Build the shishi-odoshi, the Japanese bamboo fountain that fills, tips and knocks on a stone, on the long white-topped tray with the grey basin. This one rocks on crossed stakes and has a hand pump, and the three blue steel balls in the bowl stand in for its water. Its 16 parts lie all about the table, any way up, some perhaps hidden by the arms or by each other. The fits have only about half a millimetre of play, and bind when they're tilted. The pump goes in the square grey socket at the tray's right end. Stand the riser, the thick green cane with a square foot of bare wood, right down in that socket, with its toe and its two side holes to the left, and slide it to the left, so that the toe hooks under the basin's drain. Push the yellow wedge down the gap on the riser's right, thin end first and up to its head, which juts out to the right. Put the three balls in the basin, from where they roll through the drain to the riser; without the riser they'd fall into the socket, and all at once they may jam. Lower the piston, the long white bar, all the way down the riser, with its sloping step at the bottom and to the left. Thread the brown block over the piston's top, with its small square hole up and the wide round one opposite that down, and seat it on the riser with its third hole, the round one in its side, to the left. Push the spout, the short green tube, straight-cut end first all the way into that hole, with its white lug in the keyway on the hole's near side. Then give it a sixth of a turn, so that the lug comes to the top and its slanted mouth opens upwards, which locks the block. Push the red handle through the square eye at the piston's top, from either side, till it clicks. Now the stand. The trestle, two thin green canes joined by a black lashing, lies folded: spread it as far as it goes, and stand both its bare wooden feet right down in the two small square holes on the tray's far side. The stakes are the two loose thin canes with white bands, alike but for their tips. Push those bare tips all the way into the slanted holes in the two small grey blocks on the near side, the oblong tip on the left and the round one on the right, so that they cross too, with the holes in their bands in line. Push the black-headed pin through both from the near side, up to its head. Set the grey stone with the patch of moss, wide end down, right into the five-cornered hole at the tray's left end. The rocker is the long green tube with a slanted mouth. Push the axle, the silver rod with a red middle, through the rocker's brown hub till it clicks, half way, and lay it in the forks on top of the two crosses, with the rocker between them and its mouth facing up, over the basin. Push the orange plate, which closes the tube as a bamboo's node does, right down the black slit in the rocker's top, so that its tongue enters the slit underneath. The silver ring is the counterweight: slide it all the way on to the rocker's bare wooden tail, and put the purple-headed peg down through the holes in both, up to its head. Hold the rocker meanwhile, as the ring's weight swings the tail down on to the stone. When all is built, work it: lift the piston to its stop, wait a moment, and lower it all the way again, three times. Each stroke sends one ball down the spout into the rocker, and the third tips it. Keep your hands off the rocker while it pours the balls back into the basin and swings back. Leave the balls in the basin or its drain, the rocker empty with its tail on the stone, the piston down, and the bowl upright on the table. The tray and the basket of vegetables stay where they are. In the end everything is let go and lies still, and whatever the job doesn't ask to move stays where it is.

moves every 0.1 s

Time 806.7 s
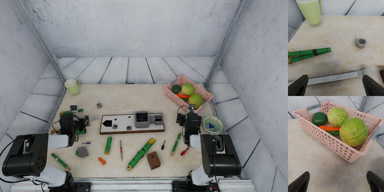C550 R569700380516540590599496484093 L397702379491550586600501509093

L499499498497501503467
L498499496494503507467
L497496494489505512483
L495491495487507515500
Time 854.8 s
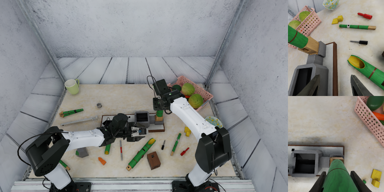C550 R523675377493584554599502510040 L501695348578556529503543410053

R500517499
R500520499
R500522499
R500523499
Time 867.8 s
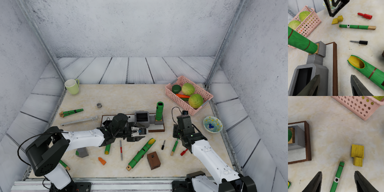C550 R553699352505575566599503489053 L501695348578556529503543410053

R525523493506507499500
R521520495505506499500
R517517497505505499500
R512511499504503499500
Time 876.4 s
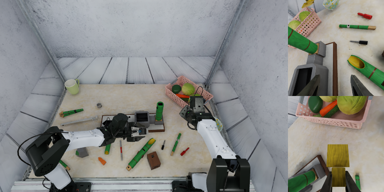C550 R559682370498576565577543452019 L501695348578556529503543410053

R487480506492510518490
R484485503488510520490
R480490505484509522490
R478494504483509523490
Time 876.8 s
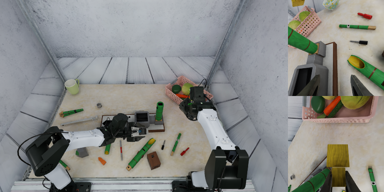C550 R555677374491579561566550444019 L501695348578556529503543410053

R476504498481507524490
R475510494479507524490
R475511494478507524490
R477510495478507523490
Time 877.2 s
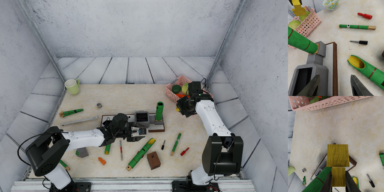C550 R548680375475586545549551429019 L501695348578556529503543410053

R477508496478508522490
R477507495478508522490
R476506495477508522490
R476506495477509522490
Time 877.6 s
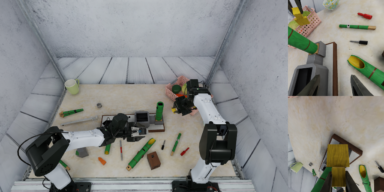C550 R543683376463587532536546419019 L501695348578556529503543410053

R477506495476509521490
R477506494475509521490
R477505494475509520490
R478504494475509519490
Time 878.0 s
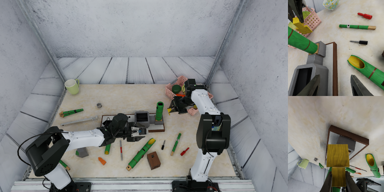C550 R537687378449584519522535409019 L501695348578556529503543410053

R483501493480508515490
R485500493481507513490
R486498493483506512490
R486499494483506511490
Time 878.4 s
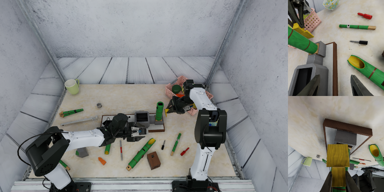C550 R533688378440579511513523404019 L501695348578556529503543410053

R488500494484505510490
R488500493484505510490
R487499494484505510490
R488499493484505509490
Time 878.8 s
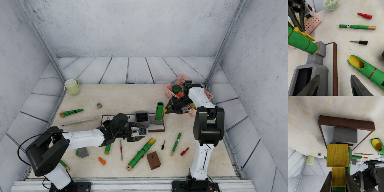C550 R530690378434575505507514401019 L501695348578556529503543410053

R490498493487504507490
R493497493490502505490
R494495493492501504490
R495496493492501504490
